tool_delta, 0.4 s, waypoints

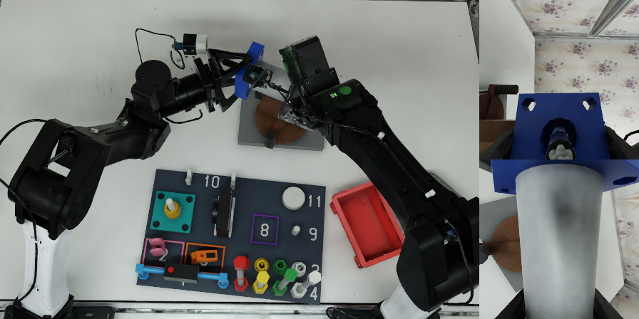R 122 832 436, -3 84 55, 37 -50 78, 57. L 17 836 483, 92 1 39, -1 -100 4, 79. Camera 990, 1 94 34, 100 -1 0

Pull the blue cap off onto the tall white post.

R500500500500500500459 L518503483500500501459
